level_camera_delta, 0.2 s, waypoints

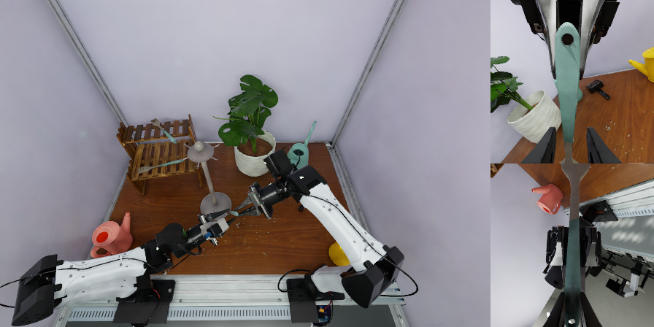R -24 576 273, -84 49 -23, 49 52 -70, 15. L -58 634 287, 82 2 57, 49 50 -72, 31. Camera 892, -1 78 62, 100 1 0

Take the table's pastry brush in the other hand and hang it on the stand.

R500500500500500500485 L506492502501501495499
